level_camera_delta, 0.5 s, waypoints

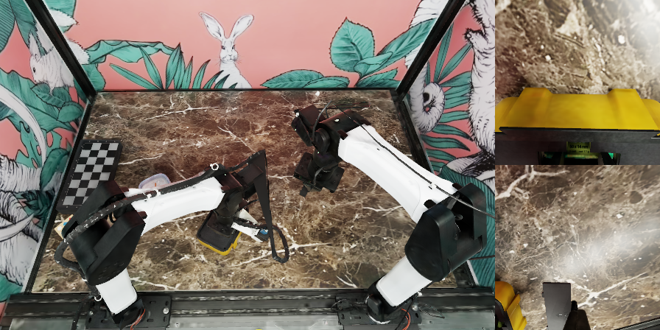R 166 693 354, -3 100 1, 87 3 -48, 1. L -46 790 288, 0 100 2, -46 2 -89, 26. Camera 836, 0 85 52, 100 0 0

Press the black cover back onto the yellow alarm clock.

R500500500500500500499 L499470501498500501501
